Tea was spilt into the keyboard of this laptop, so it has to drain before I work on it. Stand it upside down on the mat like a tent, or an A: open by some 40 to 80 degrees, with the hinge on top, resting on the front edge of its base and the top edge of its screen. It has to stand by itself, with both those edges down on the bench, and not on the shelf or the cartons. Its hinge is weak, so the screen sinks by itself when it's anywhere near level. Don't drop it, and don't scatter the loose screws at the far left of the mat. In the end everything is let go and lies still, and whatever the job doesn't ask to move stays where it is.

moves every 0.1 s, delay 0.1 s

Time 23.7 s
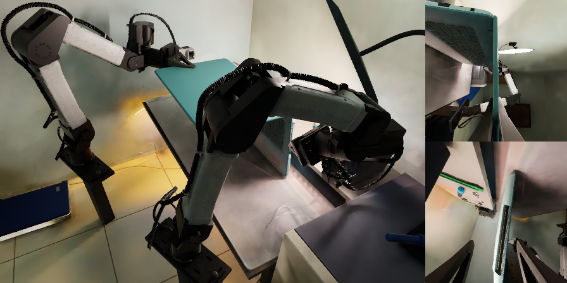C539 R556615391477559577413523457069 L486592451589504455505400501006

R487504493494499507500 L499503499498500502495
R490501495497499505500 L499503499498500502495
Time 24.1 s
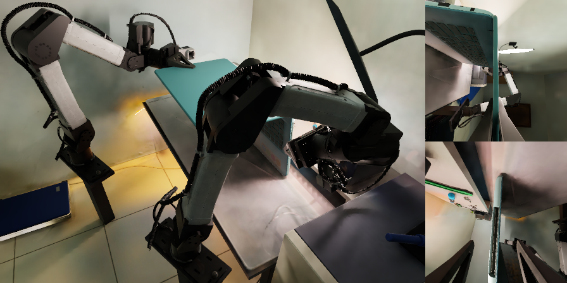C539 R553616389473562574412515455069 L486592451589504455505400501006

L500503500498500502495
L500502500497500502495
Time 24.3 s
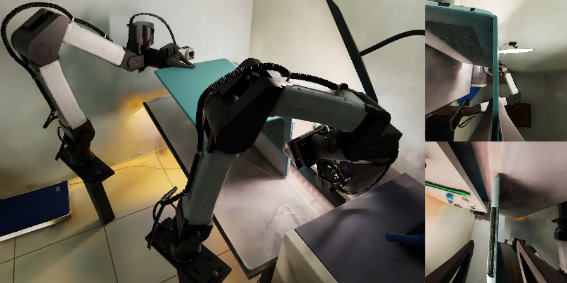C539 R553616389473562574412514455069 L486592451589504454505400501006

L500502500497499502495
L500502500497499502495
R498502508 L500502500497499502495
R496505515500500501500 L500502500497499502495
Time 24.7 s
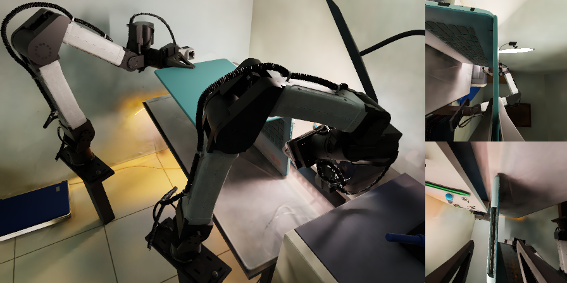C539 R553616388473562574412514455069 L486592451589504454505400501006

R494508522 L500502500497499502495
R493510528500499501500 L500502501498499502495
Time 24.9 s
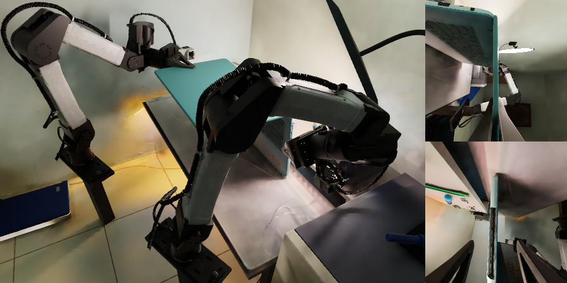C539 R552617390471562573411511455069 L486592451589504454505400501006

R495510528500500500492 L500502501498499502495
R498508526501501499492 L500502501498499502495
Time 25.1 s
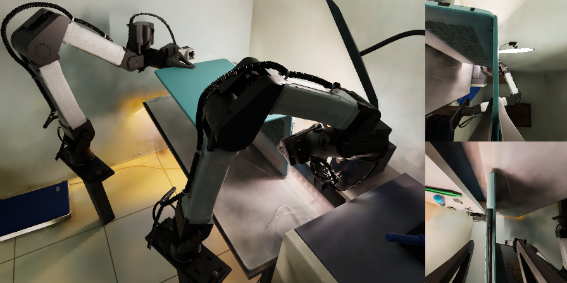C539 R549619394468562572412508454066 L486592451589504454505400501006

R500507520501501498478 L500502500498499502495
R502505516502501497482 L500502500
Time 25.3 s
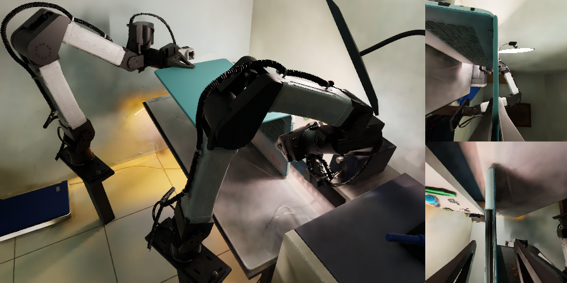C539 R549620397468562571411507454054 L486592451589505454505400501006

R503502511502501496472 L500502501
R503501508502500496481 L500502501498499502495
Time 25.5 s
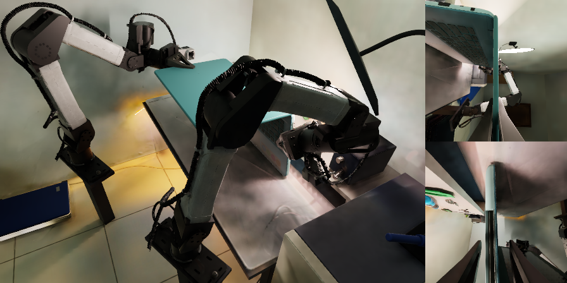C539 R549621398468562571411506455036 L486592451589505454505400501006

R502500507502500496490 L500502501
R502499506503500496500
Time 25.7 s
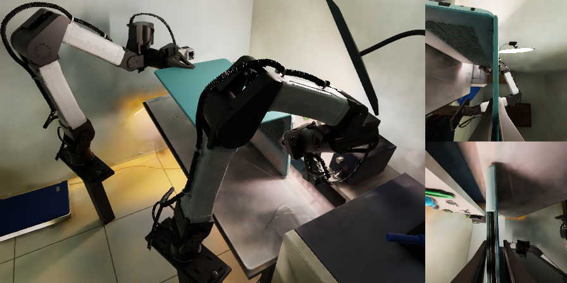C539 R549621398468562572411506455026 L485592451589505454506400501006

R502499506503499496500
R501499506503499496500
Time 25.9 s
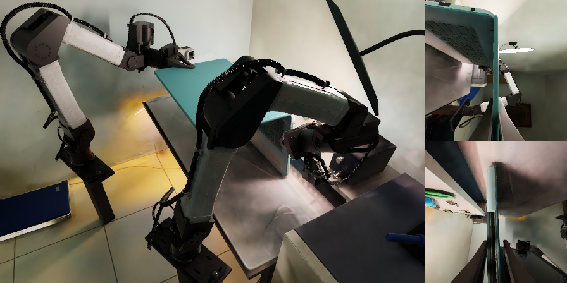C539 R549621399469562572411506455026 L485592451589505454506400501006

R501498506502499496474
R501497504502500497474
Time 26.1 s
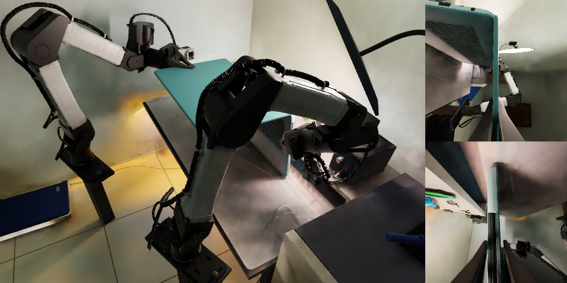C539 R549621399470562572411509455019 L485592451589505454506400501006

R500497503501500499482
R500497503501500500482
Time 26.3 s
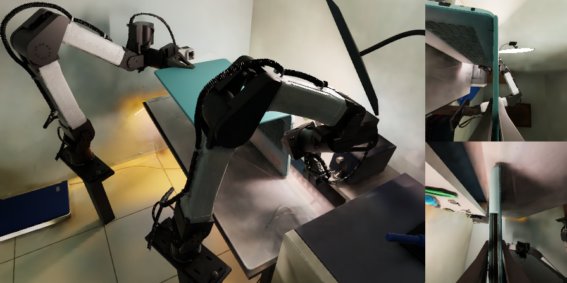C539 R549621399470563572411510455019 L485592451589505454506400501006

R500497502501500500482
R500497502
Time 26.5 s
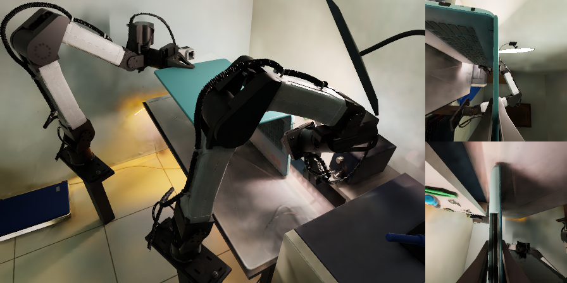C539 R549621399470563572411510455019 L485592451589505454506400501006

R500497502
R499497502 L499507499502501500516
R499498502 L498513499506501498516
R498498501502500499490 L498520499515502493531
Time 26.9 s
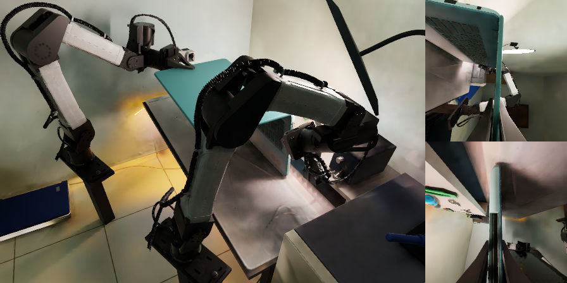C539 R550621399470563572411510455019 L485597451589508454514402511022

R498498501 L500513500531503483518
R497498501502500498490 L502513501539504478520
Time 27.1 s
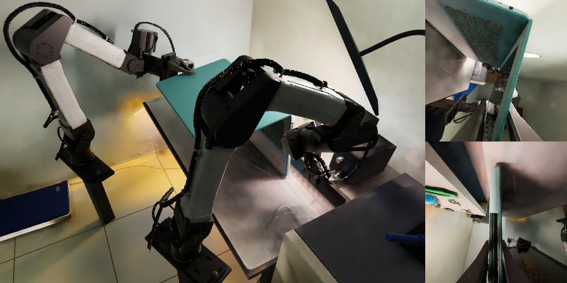C539 R549621399471563572412511455019 L484604450588510454518403513040

R497499501 L505505503547506473510
R497499500502500499490 L507505505549506471505
